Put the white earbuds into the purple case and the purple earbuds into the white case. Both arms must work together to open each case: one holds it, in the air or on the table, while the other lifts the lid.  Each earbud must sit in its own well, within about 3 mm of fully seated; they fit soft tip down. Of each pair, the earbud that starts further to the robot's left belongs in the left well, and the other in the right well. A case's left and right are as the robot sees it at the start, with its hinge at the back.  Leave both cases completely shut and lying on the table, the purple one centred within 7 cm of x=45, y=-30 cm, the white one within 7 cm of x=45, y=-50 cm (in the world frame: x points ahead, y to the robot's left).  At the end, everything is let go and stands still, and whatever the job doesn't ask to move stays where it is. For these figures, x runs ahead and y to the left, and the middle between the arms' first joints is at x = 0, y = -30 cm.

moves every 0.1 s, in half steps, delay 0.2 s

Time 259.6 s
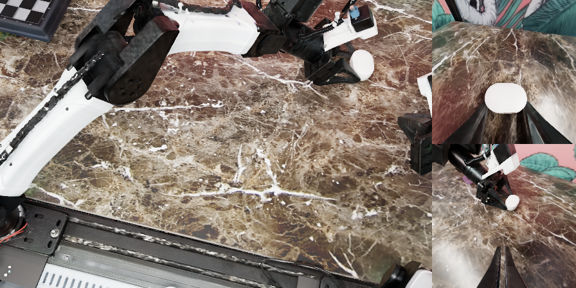C565 R576656335467558574592501540005 L567673371587549491494494400057

R497492503 L513500517509500487500
R497492503 L513500517509500487500
R497494503 L511500518510500489500
R499494502 L510500516508500490500
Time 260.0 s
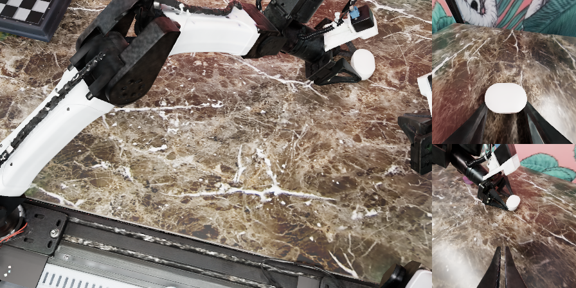C565 R575656335466557575591501541005 L567673372587548492494495400057

R499496502 L510500516508500490500
L510500516508500490500
L510500516508500490500
L510500516508500490500
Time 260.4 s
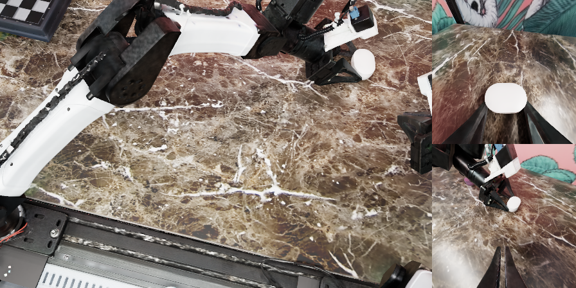C565 R575655335466557575591501541005 L567673372587548492494495400057

L510500516508500490500
L508500514508500492500
L505498511505500495500
L502498508
L502498506
